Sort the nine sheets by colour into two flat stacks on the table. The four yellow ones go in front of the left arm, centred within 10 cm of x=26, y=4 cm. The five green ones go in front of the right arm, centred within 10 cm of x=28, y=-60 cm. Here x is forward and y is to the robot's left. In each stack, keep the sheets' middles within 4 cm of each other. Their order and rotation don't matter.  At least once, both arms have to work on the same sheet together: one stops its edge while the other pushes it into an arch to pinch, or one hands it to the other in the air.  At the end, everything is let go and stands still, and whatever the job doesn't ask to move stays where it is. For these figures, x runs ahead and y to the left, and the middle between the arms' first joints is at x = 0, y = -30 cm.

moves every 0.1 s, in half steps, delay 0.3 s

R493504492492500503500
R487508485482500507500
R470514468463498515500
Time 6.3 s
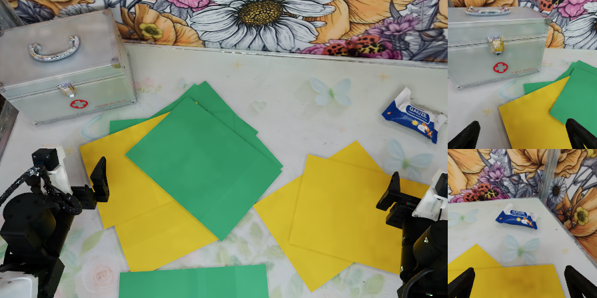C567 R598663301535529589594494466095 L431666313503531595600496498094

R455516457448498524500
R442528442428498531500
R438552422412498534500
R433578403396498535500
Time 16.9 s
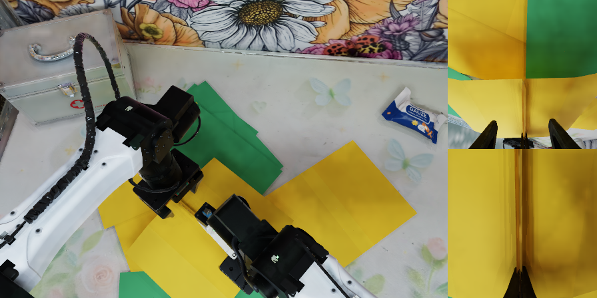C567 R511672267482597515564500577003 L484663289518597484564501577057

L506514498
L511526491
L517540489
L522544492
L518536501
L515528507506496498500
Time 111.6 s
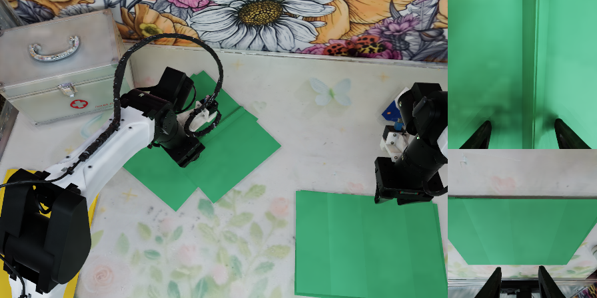C567 R582667292499597478600500494039 L481691329517597517569501427067

L493516484492500503488
L493516484492500503479
L493518486492500503485
L491518487492500505475
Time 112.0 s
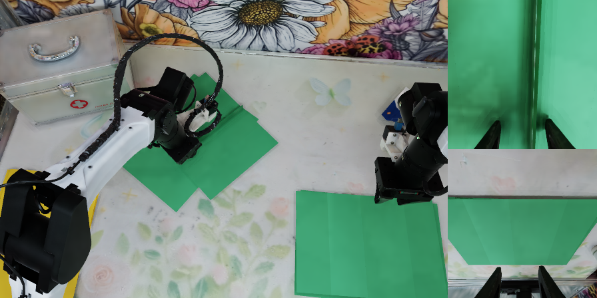C567 R582667292499597478600500494039 L480691329517597517569501428046

L493518486492500503483
L491518487492500505479
L489518489494500502487
L485520491494498504500
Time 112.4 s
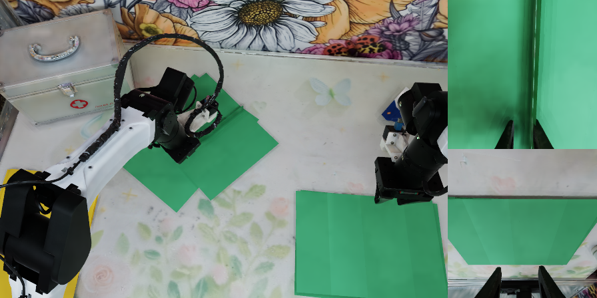C567 R582667292499597478600500494039 L481691329517597516569500427017

L485520491494498504500
L488514495
L488508497496498502500
L490484501498498502498
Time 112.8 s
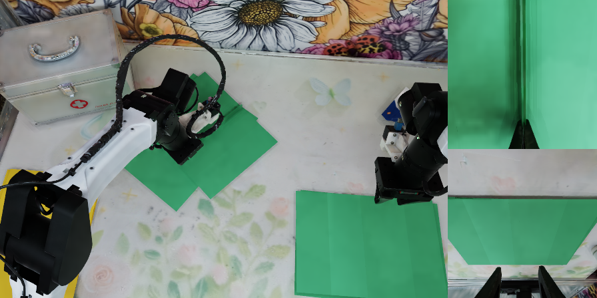C567 R582667292499597478600500494039 L482691328518597516568500427002

L492460505500498500498
L492428505
L494396506
L497390514506500498498
L501394520512500495498
L499420518512500495498
L499438518512500495498
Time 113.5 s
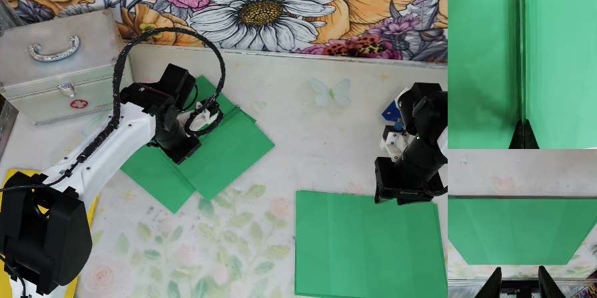C567 R582667292499597478600500494039 L480685326515598511568498427002

L502442526516500495498
L506442532518500493498
L509442535520500493498
L509444537519500491498
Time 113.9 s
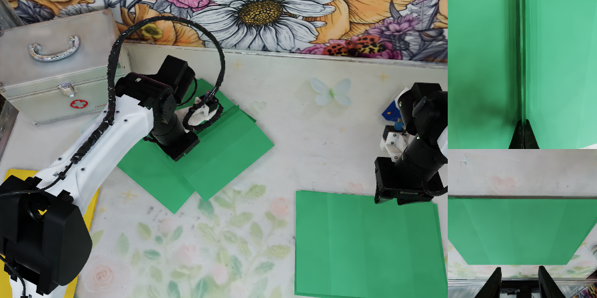C567 R582667292499597478600500494039 L480681324513599507568496427002

L508450531518500493498
L505464520514500493498
L503472514510500495498
L503474510508500495498
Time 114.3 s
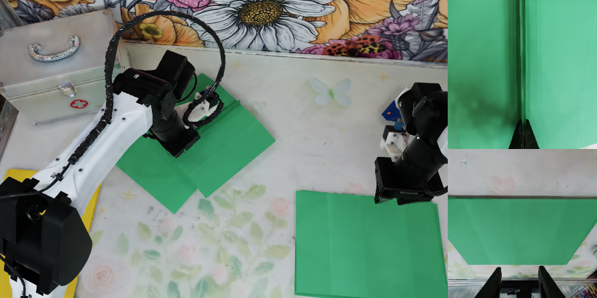C567 R582667292499597478600500494039 L480678326514598510568498427002

L500478506506500498498
L500484504
L500490504
hold
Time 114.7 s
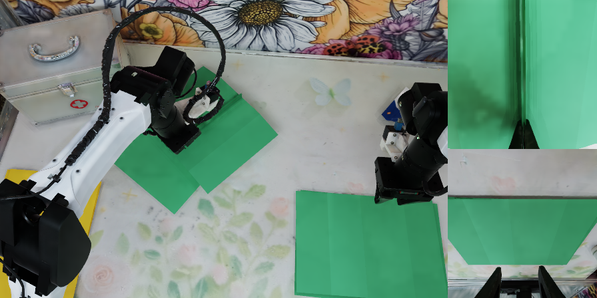C567 R582667292499597478600500494039 L481676328516598514568499427002

hold
hold
L498504498
L498504498
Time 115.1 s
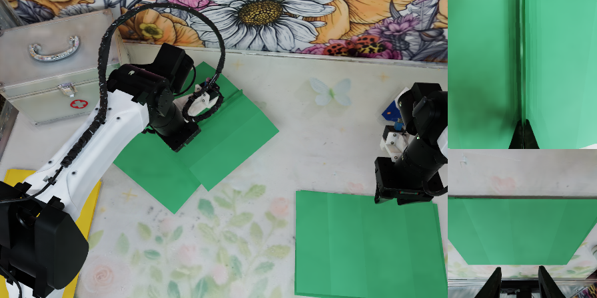C567 R582667292499597478600500494039 L481674328516597515568500427002

L498504498
L498506498
L500504498
L500504498
L500504498
R484496499500512500505 L506504477500502500498
R468494498500522500505 L513504459500504500498
R429488495500546500506 L532502412500510500498
R393480494498566502500 L550490384504512498498
R359474490498586504507 L572484357506516498498
R345466489500602506505 L580482350508516495498
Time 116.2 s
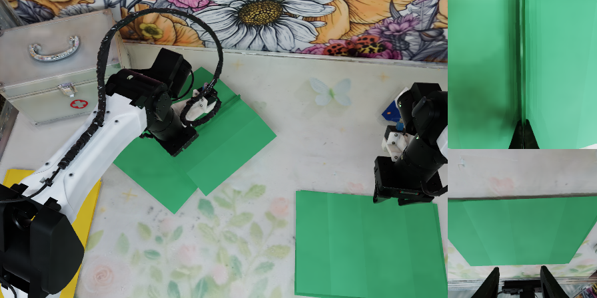C567 R581667292499597478599499488044 L480675324516598513568499427002

R345460489500610506507 L574488352508514495498
R345454491504612506500 L566496351506510496498
R357458490506596506500 L560500355504506498498
R369466485506582506500 L558502359504502498498
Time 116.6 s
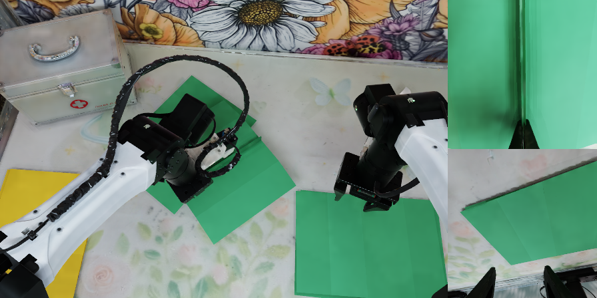C567 R561667290492597477589496455052 L490673299517598511558499419002

R403478485504558506500 L546502392
R431484489504540506500 L530504422504492498498
R462482499507524508500 L514506465502488498498
R480476503509516507500 L501508490502488500498
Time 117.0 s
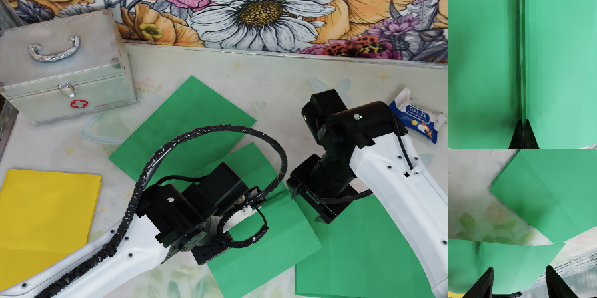C567 R539665287485597482564496424055 L500672274519598510550499413002

R486472505509510507500 L498508500502490502498
R488470503509506507500 L498508500502494502498
R488472503509504507500 L496508498
R490472503509502507500 L496508498
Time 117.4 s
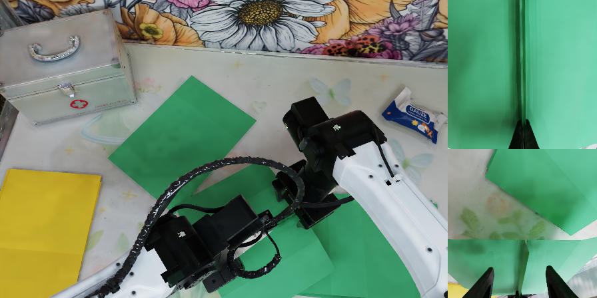C567 R534666286483597483555495416055 L503671266520597511551499414002

R492476501506500506500 L496508498
R494486498 L498504498
R496496498
hold
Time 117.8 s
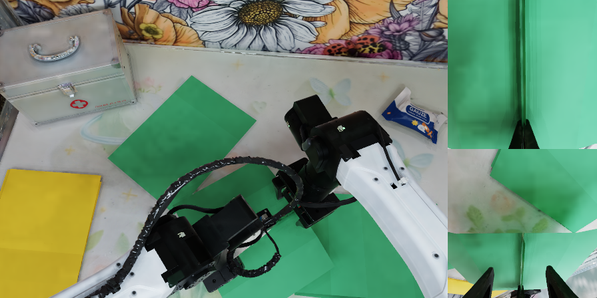C567 R534664286481597486553498415055 L503672267520597512553500415002

hold
hold
hold
R494514496
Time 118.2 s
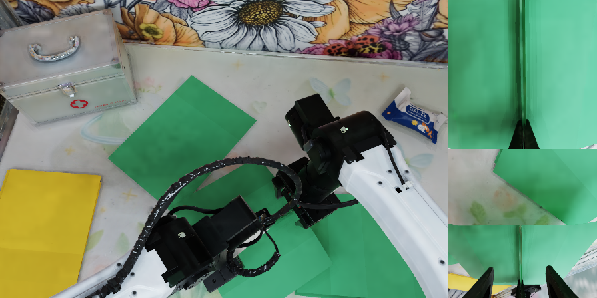C567 R533663286480597487553500415055 L503672267519597512554500416002

R487526493
R483544491
R483556491
R488548499
R492538505
R495522510504504502494
R497514508504502502494
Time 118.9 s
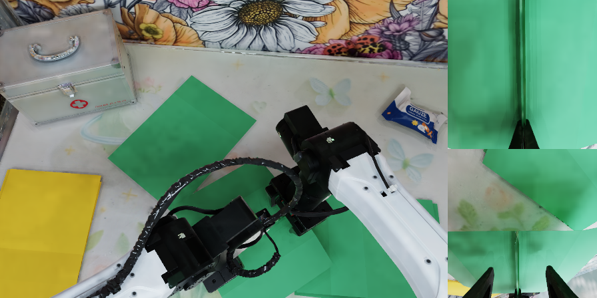C567 R531669283481597484554497416055 L503672267519597512553500415002

R498510506502502500479
R500508502500502500482
R500508500500500500472
R500508500500500500481
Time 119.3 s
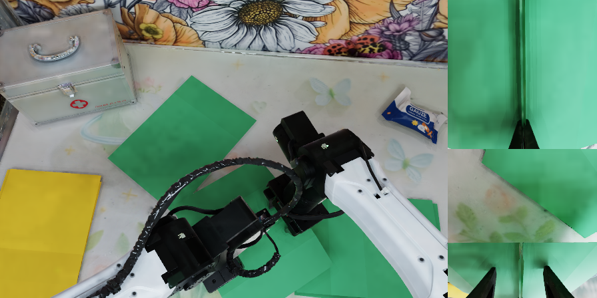C567 R530672284480597486554499416046 L503672267519597512553500415002

R502508500500500500477
R502506500500500498486
hold
hold
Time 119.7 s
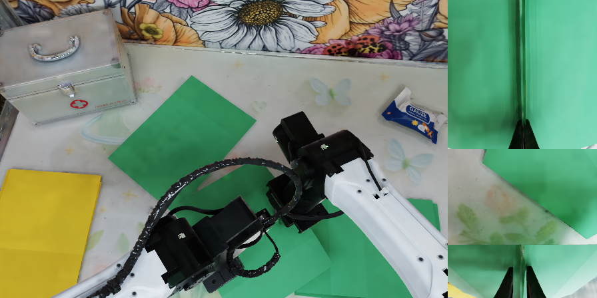C567 R530672284479597487553500415009 L503672267519597512554500416002

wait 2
L502498500500500498519
L502498500500500498519
L502498500500500498533
L502498500500500500520
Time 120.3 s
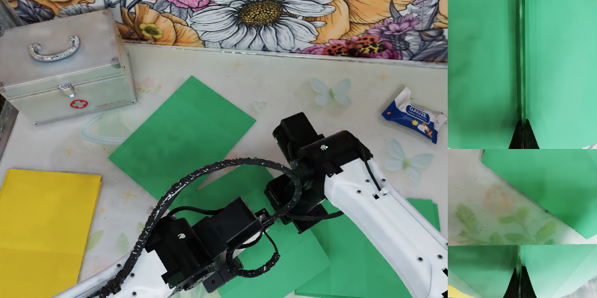C567 R530672284479597487553500415003 L502673267518597513554501416004

L487490493500500500516
L475480486500500500506
R520502501498490498499 L436466478498494502513
R536502503500478500499 L402460473496490504510
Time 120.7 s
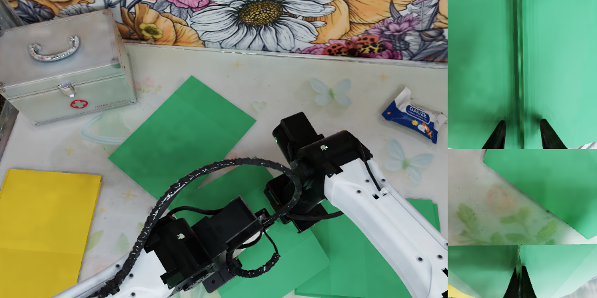C567 R529672284479597487553500415003 L502672267519597513554500416040

R579502508500450498499 L365472488491480511507
R617502512500428498499 L342486509489470515500
R649502515498406496499 L331504526483464519500
R659498515500392498499 L327516526481464521500
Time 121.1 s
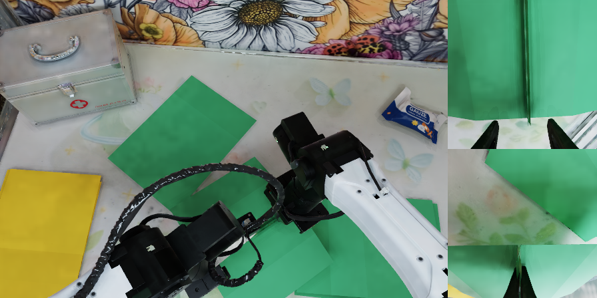C567 R531672284480597487558501419003 L494665264521597514556500417054

R657496515500386500499 L329516526479466520500
R657494511500384500499 L331514524479466518500
R643514512498404500499 L335510524479468516500
R631532511498422500499 L337510522477468514500
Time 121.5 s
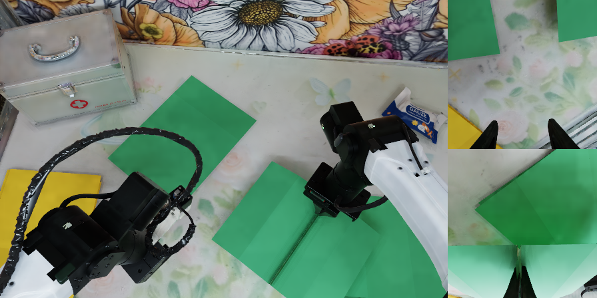C567 R553674288488597481583500445003 L468663270512598514573501432055

R595552507498448500499 L347508523477472512500
R567566507498464502499 L356508526479476510500
R536560505500478502499 L389508520482486507500
R517548509500484504499 L417506512484492507500
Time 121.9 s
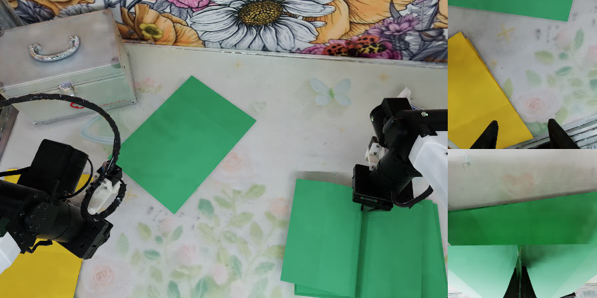C567 R575676290497598478598499481003 L441664276504600508588501452055

R509524509502490504520 L456506501486500505500
R507510510502494502520 L478506498488504503500
R504506504502496502533 L489506493490504503500
R504504502500496502519 L489506493490500503500
